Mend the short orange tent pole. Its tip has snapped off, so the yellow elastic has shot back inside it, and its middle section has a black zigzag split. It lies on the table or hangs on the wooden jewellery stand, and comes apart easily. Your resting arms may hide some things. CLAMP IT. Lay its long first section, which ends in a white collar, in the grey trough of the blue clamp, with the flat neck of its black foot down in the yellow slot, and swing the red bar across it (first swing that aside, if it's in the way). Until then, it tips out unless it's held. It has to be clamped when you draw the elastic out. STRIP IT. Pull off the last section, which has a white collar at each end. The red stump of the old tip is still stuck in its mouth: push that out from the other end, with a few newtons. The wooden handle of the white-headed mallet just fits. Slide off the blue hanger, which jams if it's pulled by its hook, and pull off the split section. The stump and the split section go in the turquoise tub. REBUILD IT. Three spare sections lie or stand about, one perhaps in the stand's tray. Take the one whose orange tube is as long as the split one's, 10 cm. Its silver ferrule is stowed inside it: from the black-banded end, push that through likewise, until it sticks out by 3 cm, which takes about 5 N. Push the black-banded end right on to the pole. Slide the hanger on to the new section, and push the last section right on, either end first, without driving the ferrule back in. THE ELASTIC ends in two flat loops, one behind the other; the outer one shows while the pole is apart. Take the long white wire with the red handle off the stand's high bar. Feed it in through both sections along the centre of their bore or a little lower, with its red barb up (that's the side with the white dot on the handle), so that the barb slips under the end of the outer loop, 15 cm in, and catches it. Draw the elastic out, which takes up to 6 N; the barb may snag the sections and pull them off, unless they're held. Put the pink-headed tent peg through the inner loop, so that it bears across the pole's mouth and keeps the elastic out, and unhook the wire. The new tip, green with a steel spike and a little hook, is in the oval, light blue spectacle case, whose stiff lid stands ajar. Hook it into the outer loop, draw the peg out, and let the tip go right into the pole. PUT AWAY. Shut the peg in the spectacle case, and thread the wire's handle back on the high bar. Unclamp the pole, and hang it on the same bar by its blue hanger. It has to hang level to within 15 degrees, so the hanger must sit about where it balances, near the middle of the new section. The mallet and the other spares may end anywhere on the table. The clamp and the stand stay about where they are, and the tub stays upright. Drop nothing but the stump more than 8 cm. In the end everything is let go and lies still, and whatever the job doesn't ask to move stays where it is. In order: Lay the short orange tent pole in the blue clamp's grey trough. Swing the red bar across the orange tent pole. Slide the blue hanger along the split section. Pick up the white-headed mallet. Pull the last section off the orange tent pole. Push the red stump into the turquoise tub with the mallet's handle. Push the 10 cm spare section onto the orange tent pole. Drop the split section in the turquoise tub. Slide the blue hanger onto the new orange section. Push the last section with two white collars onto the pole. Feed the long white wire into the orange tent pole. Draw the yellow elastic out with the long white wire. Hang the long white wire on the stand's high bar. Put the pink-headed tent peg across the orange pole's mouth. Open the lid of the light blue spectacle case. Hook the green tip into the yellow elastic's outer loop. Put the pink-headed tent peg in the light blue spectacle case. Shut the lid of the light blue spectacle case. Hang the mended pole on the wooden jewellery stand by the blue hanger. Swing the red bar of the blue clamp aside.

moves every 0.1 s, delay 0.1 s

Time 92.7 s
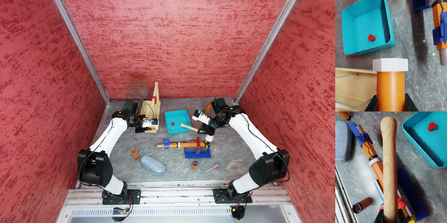C550 R546674351448585507541517590015 L471681365553579531502535407028

R497506482498506493490 L469520501492488500490
R498509484499506493490 L470522505492488499490
R496510483499506492490 L467526507491487499490
R495511483500505492490 L465532508490487498490
R496512485501506492490 L466536508490487498490
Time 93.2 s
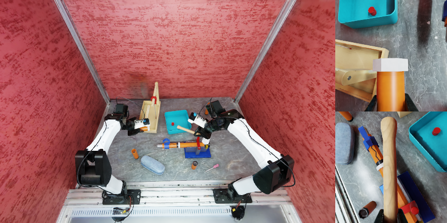C550 R540673346450586511541512590015 L457688366547582532518526405028

R497513487501506492490 L467536508490487497490
R502513490500506493490 L478525506494491497490
R502514491501507493490 L478524505494491497490
R501515490501507493490 L476526503494491496490
R497516488502506492490 L469532502492488496490
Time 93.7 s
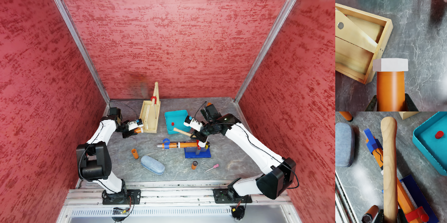C550 R536675343453587515542507590015 L445698367544584531532518407028

R501513491501506493490 L478527501493491496490
R501514492502507494490 L480527498493491495490
R501514492503507494490 L479526498494491495490
R499514490504506494490 L476528496493490494490
R501512492503506495490 L480526496493491495490
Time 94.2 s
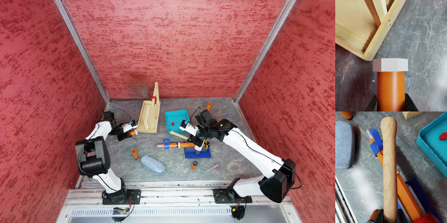C550 R530677339455587519542502591015 L434707366541586531546510412028

R507510497502507495490 L490524497495495495490
R510509499501507495490 L497522498497497495490
R511509499500506495490 L499522499498498496490
R511509498499505495490 L499521499498498496490
R511509497499505495490 L500516500498498496490
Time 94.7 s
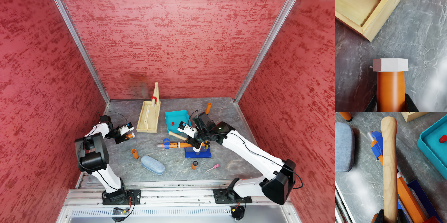C550 R529677339455587522543500590015 L430714365541586529550505414028

R511509497499505495490 L500514500499498496490
R510508496499504496490 L501514500499499496490
R508506497499503497490 L502516499498499496490
R505503498 L503516499498500496490
R503502498 L503515499498500496490
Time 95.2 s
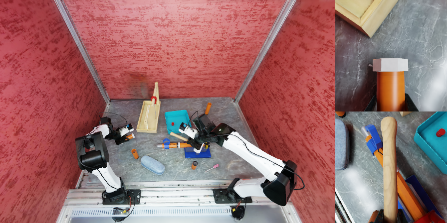C550 R532679339459588524547498588015 L429718366541586530551505414028

R501502498 L503511499499500496490
R501501498 L503508499499500497490
L504507498499500497490
L504506498498500496490
L504506497498500496520
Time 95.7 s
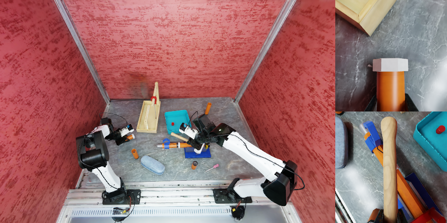C550 R532680339460589523548498588015 L429719366541586530551506414028

L503505498498500497520
L502504498498499498518
L501503498
hold
hold
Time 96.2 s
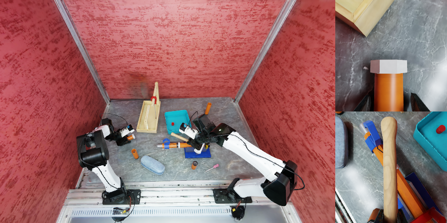C550 R532680339460589523548498588015 L430721365544585529551503414047

hold
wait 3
L496485498
L493470496
L492459495499499500507
L492450496500498500507
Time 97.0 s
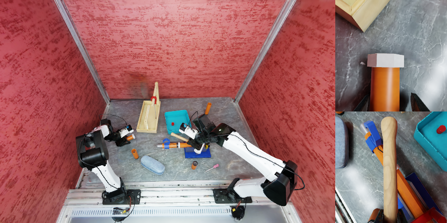C550 R532680338460589523547499588014 L429718364544586527554499416050

L498456494497494499500
L503468490492490498500
L506480487487486496500
L506485488485483496500
L504485489484481496500
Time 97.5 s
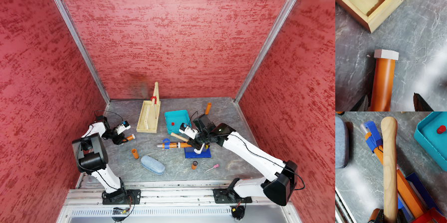C550 R532680338460589523547499588014 L429710361545586524564488424053

L503484491484479497500
L502484491484479498500
L502485490484479498500
L502485490484480498500
L502485490484480498500
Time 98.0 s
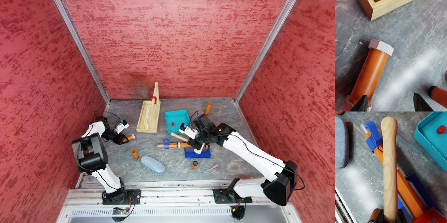C550 R532680338460589523547499588014 L430708357547587517579467448053

L501485490484479499500
L501486490484479499500
L501486489483479499500
L501485489483479498500
L501485489484480498500
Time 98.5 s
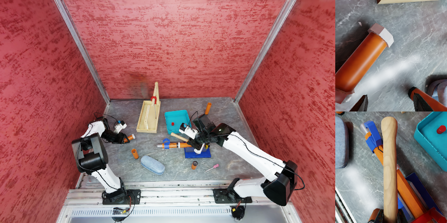C550 R532680338460589523547499588015 L432707353549586510586453478053

L502485489484480498500
L502486489483480498500
L502485490483479497500
L502485490484479497500
L502485490484479496500
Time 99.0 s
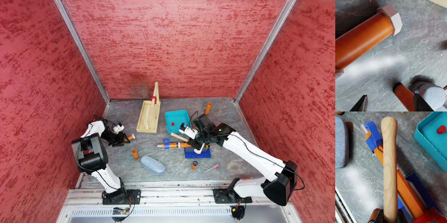C550 R532680338460589523547499588015 L434706349552585504585448511053

L503486489483479496500
L504486488483479496500
L505486488483479496500
L505486487483479495500
L505487486482479495500
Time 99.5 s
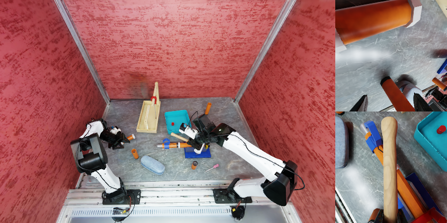C550 R532680338460589523547499588015 L435704347557582501574448542053

L506487484482479495500
L507487483481479495500
L507487483481479495500
L506486484482479495500
L506487484482479495500
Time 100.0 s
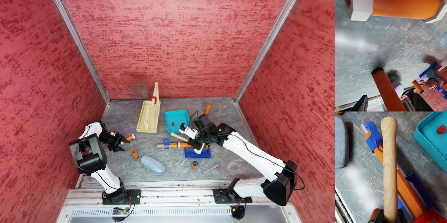C550 R532680338460589523547499588015 L436702344563578500556455570053

L506487483482479495500
L507487484481479495500
L507487484481479495500
L507487484481479495500
L507487483481479495500
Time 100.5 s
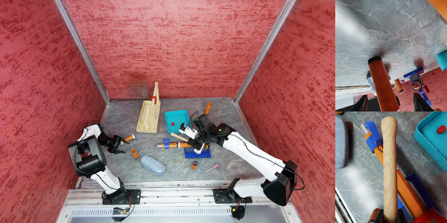C550 R532680338460589523547499588015 L438701340568573502532468589053

L507487483481480495500
L507487484481480495500
L507488484481481494500
L506489486485485496500
L506489486485485496500
